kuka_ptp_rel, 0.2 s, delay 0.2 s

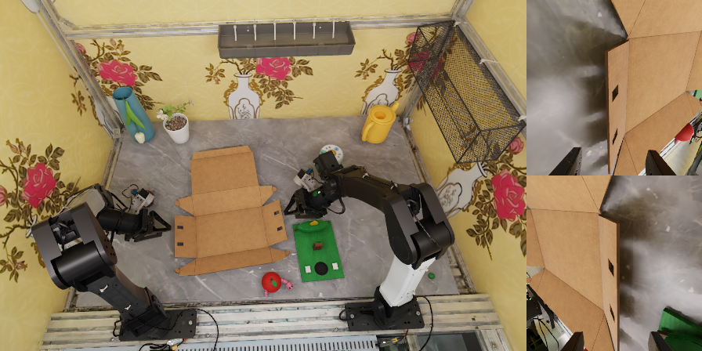R joints 20 103 62 -35 -42 19, 291 -81 71, -7 68 -73, 8 -72 -69, 45. L joints 28 100 58 -66 40 30, 250 316 74, 8 -67 -73, 5 -73 68, 44. Camera -122 11 919, 55 0 -84, -3 -100 -2

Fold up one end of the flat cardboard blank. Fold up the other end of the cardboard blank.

R: PTP_REL {A1 0.02, A2 0.18, A3 0.21, A4 -0.27, A5 0.07, A6 -0.10}
R: GRIP(44.2)
L: PTP_REL {A1 0.20, A2 0.00, A3 -0.05, A4 -0.04, A5 0.28, A6 0.19}
